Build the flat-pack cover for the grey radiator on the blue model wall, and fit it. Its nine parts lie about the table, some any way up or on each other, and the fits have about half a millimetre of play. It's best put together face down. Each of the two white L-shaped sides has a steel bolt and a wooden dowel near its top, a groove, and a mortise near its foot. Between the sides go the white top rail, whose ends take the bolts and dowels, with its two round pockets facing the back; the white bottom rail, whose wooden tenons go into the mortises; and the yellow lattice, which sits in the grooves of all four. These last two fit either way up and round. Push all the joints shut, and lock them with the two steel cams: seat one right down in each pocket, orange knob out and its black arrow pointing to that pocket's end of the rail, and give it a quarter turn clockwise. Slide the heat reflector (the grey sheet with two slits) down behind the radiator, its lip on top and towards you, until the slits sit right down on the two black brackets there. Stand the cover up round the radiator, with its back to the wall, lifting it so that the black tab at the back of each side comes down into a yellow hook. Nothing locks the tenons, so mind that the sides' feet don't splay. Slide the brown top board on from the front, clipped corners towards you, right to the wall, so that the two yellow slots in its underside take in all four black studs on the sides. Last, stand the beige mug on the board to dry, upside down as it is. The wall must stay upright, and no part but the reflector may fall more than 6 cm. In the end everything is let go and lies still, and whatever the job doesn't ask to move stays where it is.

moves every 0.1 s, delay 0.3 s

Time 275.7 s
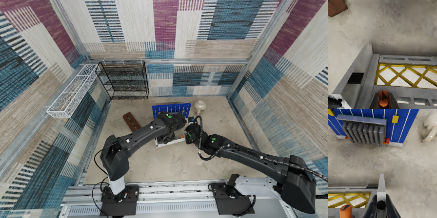C551 R531665336484570569598500522010 L493667323488599512596508526014

L499501500500500500506
hold
hold
hold
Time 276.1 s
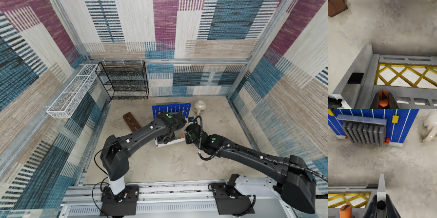C551 R531665336484570569598500522010 L493667323488599512596508526014

L500500500500501498500
L500500499501502496500
L500500499501503494500
L500500499501503493500
L500500500500503493500
L500500499500503492500
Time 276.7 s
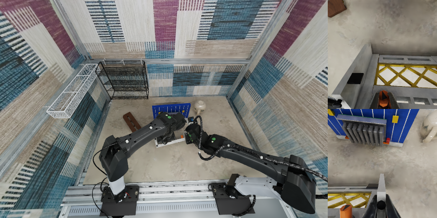C551 R531665336484570569598500522010 L493667323490599513597506525014

L500500499500503492500
L500500499500503492500
L500500500500503493500
L500500499500503493500
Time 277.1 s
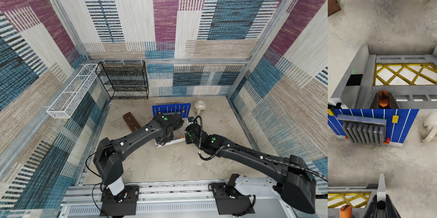C551 R531665336484570569598500522010 L493667323497599516597499523014

L500500499500503492500
L500500499500503492500
L501500499500504492500
L501500499500504493500
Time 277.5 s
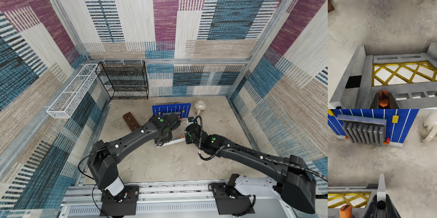C551 R531665336484570569598500522010 L493667323504598517598492521014

L500500499500504492500
L500500499500504492500
L501500499500504492500
L501500499501504493500
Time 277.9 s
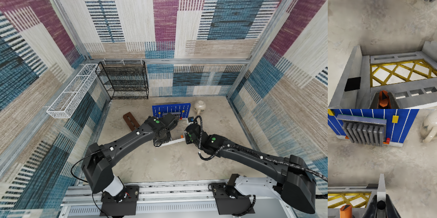C551 R531665336484570569598500522010 L493667323512598518597485518014

L501500499501504493500
L501500499501504492500
L501500499500504492500
L501500499500504492500
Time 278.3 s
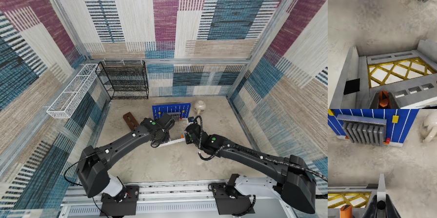C551 R531665336484570569598500522010 L493667323520596519596477515014

L501500499500504492500
L501500499501504492500
L501500499501504492500
L501500499501504493500
